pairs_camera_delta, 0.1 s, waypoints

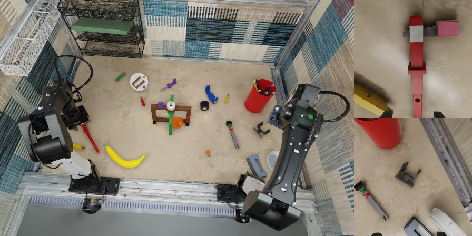R 376 7 788, 23 2 97, 88 42 -22, 46. L -425 36 965, -2 51 86, 82 -48 31, 35. Camera 946, 2 -49 -87

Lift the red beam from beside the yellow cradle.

R: position x=+0 y=+0 z=+0 rotation rx=+0.0 ry=+0.2 rz=-0.2 grip=-1 | L: position x=+4 y=+19 z=+24 rotation rx=-0.4 ry=+0.3 rz=+0.2 grip=+1
